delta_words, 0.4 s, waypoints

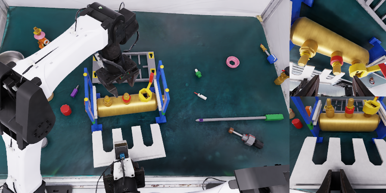R -37 634 118, -17 55 82, 98 6 16, 15. L -40 587 317, 19 96 -19, 78 -3 63, 52. Camera 724, 4 90 44, 100 -5 0

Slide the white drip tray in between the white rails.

R right 7 up 8 away 10 tipaway 3 tipright 3 close 15 L right 0 tipaway 0 open 1
